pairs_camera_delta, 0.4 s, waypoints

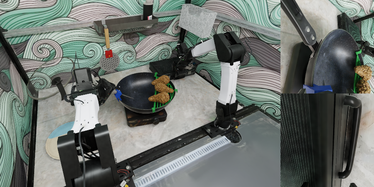R 248 -145 1108, -17 34 92, 32 91 -28, 44. L -140 -20 728, 30 -17 94, 58 -75 -32, 44. Camera 665, -1 -77 -64

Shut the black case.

R: position x=+2 y=+2 z=-11 rotation rx=-2.3 ry=+0.3 rz=-0.4 grip=-1 | L: position x=+0 y=+0 z=+0 grip=+21
